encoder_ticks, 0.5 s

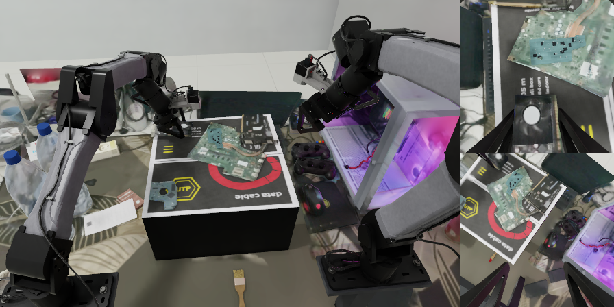R joints 5 73 63 -54 -12 -27, 294 -242 387, 39 26 -88, 57 -82 1, 84. L joints -16 152 137 -67 30 77, 491 88 231, -4 -50 -87, -100 8 0, 62. Camera -266 8 820, 73 -7 -68, -9 -100 0
2106,2882,2767,1429,1906,1744,84,1871,3778,3608,1281,2391,2919,62

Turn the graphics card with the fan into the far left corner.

2106,2882,2767,1429,1906,1744,84,1874,3790,3606,1296,2439,2922,51
